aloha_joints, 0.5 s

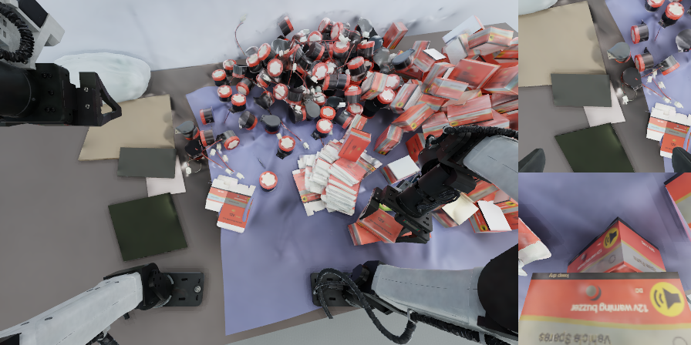R joints -30 90 54 -80 -5 8, 136 -293 75, -33 29 -90, -63 -77 -2, 80. L joints 13 76 98 -83 6 11, 278 274 317, 50 0 -87, 0 -100 0, 94. Camera 58 -3 561, 41 0 -91, 0 -100 0
[0.219, 1.333, 1.715, -1.444, 0.111, 0.193, 1.00, -0.532, 1.572, 0.944, -1.390, -0.084, 0.135, 0.85]

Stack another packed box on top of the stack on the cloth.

[0.219, 1.333, 1.715, -1.444, 0.111, 0.193, 1.00, -0.529, 1.589, 0.939, -1.437, -0.082, 0.140, 1.00]
